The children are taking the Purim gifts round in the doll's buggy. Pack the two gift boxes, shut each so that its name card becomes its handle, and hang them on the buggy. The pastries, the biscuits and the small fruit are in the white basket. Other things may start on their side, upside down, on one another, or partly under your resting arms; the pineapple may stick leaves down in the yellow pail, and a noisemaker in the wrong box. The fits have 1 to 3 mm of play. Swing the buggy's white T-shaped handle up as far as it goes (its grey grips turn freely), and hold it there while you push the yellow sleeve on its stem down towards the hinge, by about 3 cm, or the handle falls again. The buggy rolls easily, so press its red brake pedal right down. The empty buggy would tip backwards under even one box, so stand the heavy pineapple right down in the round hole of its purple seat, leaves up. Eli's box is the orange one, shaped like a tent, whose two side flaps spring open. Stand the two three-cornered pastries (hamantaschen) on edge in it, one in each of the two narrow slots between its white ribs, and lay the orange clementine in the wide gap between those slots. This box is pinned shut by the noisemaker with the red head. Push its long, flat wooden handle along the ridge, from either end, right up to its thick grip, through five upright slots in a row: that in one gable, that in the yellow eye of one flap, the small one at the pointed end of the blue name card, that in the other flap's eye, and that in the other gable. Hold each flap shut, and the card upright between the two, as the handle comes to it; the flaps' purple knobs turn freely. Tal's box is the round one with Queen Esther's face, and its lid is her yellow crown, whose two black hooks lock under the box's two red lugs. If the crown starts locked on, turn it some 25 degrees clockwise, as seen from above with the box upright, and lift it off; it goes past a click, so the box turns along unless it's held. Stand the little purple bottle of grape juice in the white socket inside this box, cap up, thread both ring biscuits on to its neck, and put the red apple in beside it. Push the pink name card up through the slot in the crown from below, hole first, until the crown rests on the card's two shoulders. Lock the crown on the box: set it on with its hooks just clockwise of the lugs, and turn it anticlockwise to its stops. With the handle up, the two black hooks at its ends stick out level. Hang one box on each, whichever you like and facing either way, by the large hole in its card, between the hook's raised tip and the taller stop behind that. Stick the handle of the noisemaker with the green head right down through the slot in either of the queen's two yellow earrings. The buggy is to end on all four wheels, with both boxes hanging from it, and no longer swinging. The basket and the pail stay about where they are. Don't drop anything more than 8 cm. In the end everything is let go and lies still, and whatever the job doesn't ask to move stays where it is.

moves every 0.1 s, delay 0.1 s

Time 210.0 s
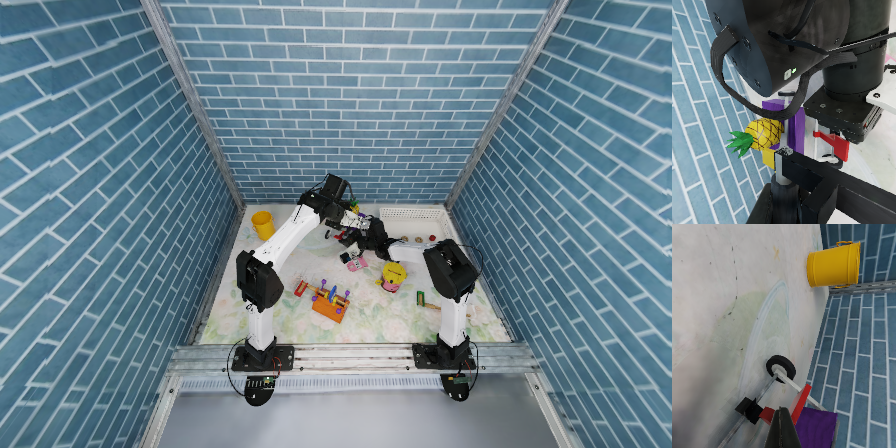C550 R507699391421547540465413534000 L513660386541577549465563430016

R499488503504500502500 L507505494497502498490
R508526488491500495500 L511497501502503496490
R510553482483500490500 L510499501502504498490
R510551483483500490500 L510497502503504498490
R509545485484500491500 L510496502503504498490
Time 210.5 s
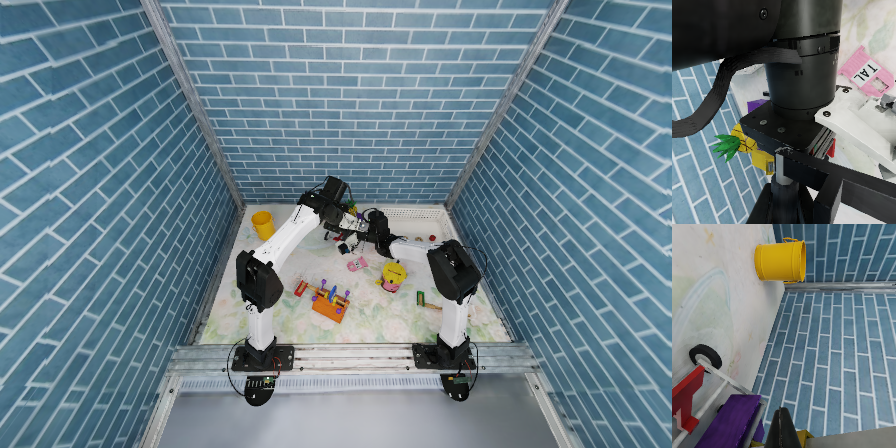C550 R504684396417530547475405517000 L512662383539580545466558426016

R507539488485500492500 L510496502503504498490
R506534490487500493500 L509496502503504498490
R505529492489500494500 L509497502503504498490
R505525493490500494500 L508497501502503498490
R504521495492500495500 L506497500501502498490
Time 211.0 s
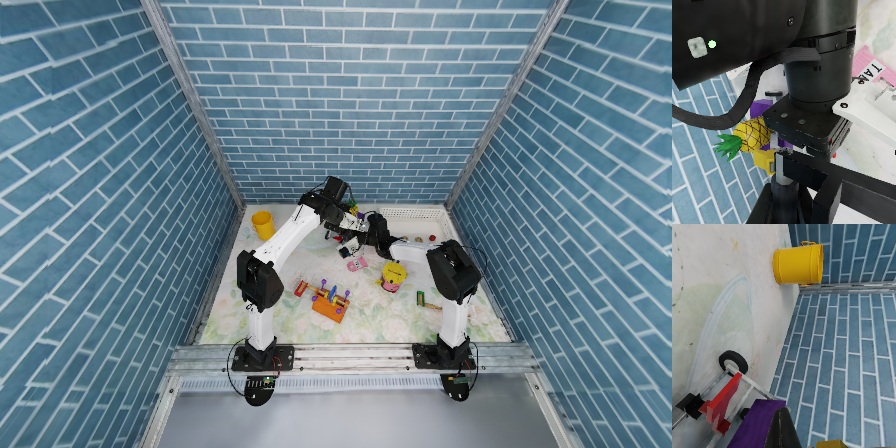C550 R505690393418537545471407524000 L513662384540579546465560428016

R503516496494500497500 L504497499
R501511498497500498500 L502498499
R501506500 L501498499
R500502500 L501498499
L501499499
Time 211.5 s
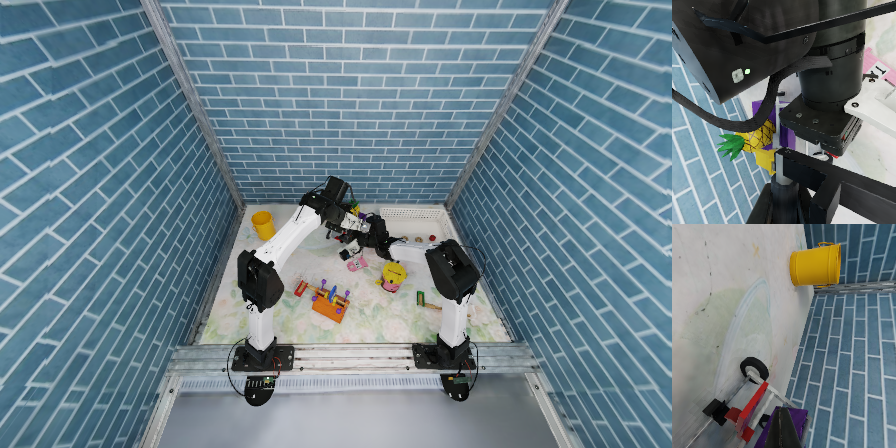C550 R506695392420542542468410530000 L514662384541578546464561429016

L500499499
hold
hold
hold
hold
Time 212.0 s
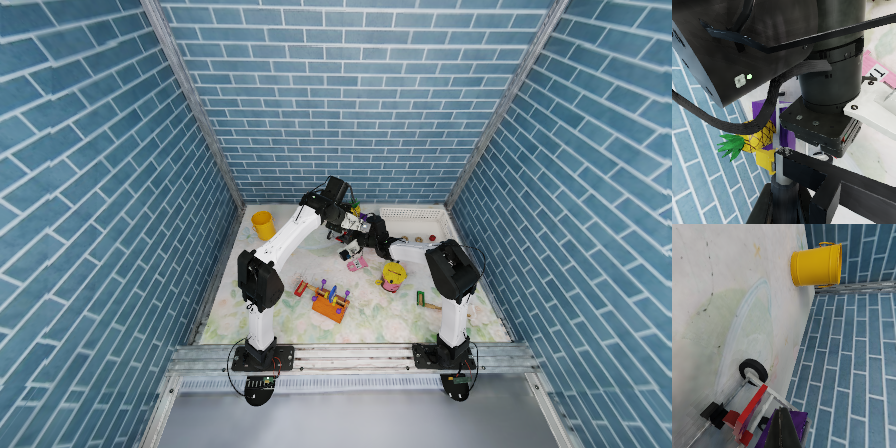C550 R506695392420543542468410530000 L514662384542578546464561429016

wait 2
R498505502 L500499499
R496512504
R495517503 L500499499500498500490
R495519501
R496514499 L499499499500497500490
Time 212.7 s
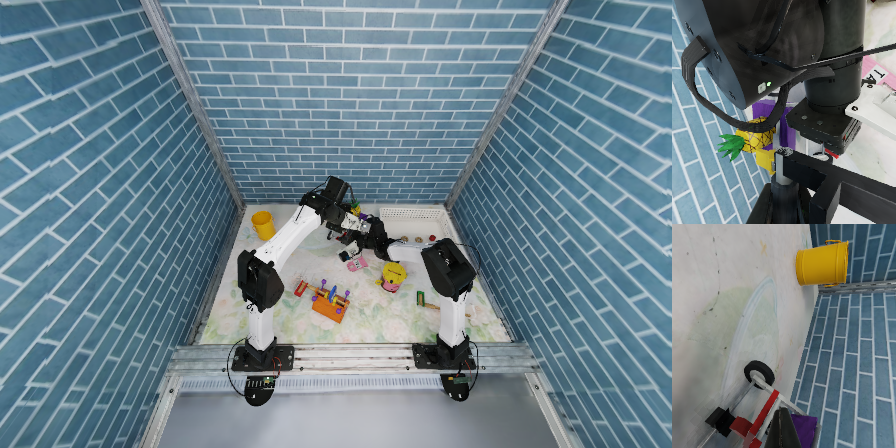C550 R505699393420543542468410530000 L514662384542578546465560429016

R496512499 L499499499500497500490
R497515498 L499499499501496500490
R498518498 L498499499501495500490
R498520497 L498499499501495500490
R498518497 L497498499500496500490
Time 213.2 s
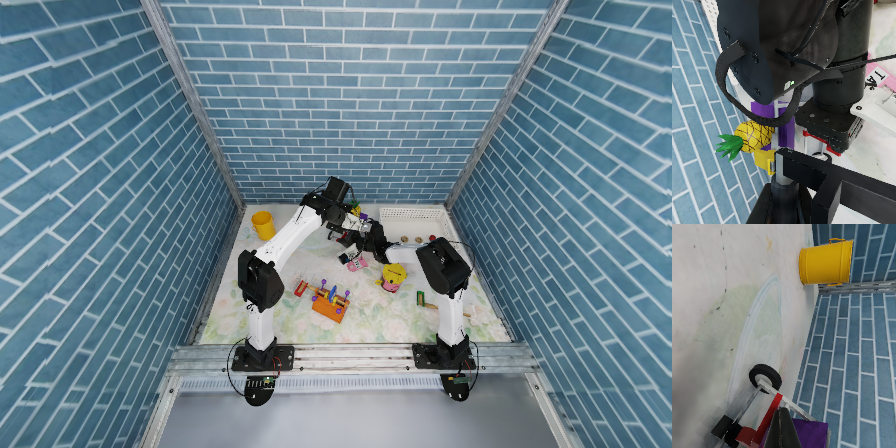C550 R505703393419541543469409528000 L515662384542578546466561428016

R498516497 L496497499500496501490
R498515498 L495497498500497501490
R498515498 L495498499500497501490
R498516497 L494498500
R498515497 L494498501
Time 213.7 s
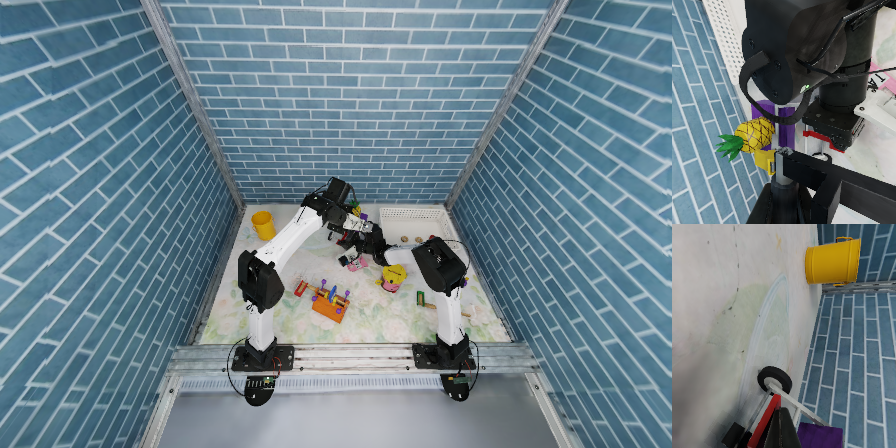C550 R505706393419541543469409528000 L515662384542578546467561428016

R498512497 L495498502
R498510497 L495498503
R499510496497500498500 L496498503
R499509496497500498500 L496498504
R499509496497500499500 L496498504
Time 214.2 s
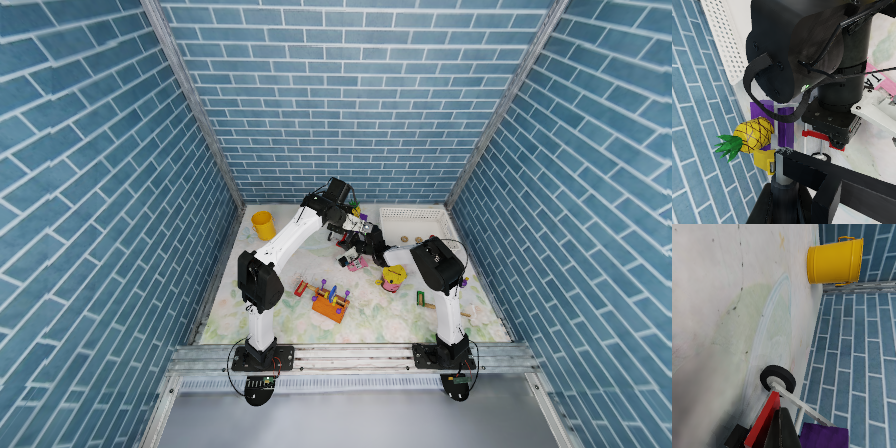C550 R505708393419540543469409527000 L515662383541579546467560427016

R499509496497500499500 L497498504
R499508497 L497498503
R500508497497500498500 L497498503
R500508497497500498500 L497498503
R500507497497500498500 L497498503
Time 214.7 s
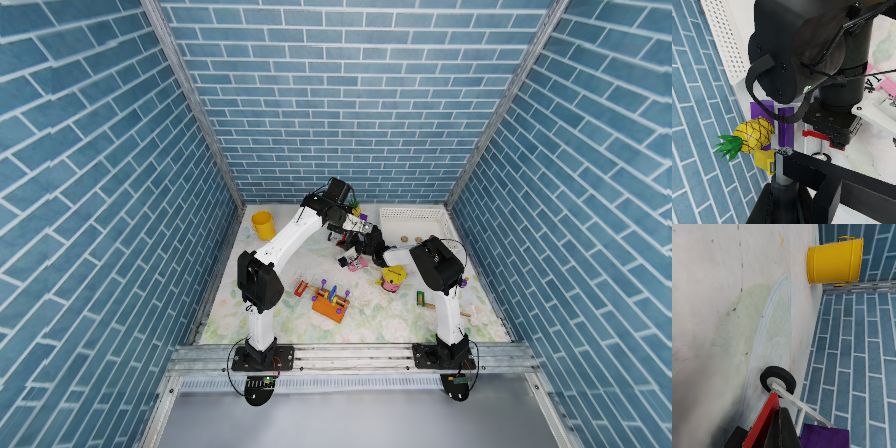C550 R505708393419540543470409527000 L515662383541579546467560427016

R500508497497500498500 L497498503
R501507497 L497498503
R500506497 L498498503
R500506497 L498498502
R501506497 L499498502
R501506497 L499498502
R501506497 L499498502
R501506497 L499498502
R501506497 L499498501
R501506497 L499498501
R501506497
R501506497
R501506497
R501506497
R501506497
R501506497 L500500500
R501506498 L499500500
R501506498 L499501499500500500504
R501506498 L498502499
R501506498 L498502498500500500514
